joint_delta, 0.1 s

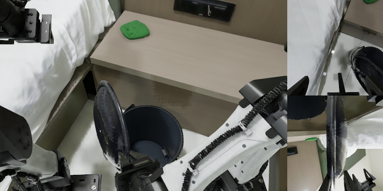R joints 114 87 44 -42 67 -84, 46 49 131, 83 40 -39, -36 92 18, 21. L joints 12 77 98 -84 6 12, 275 271 318, 47 -1 -89, -2 -100 0, 94. Camera -196 12 702, 60 -2 -80, -4 -100 0

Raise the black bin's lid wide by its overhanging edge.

R498498494483475452479
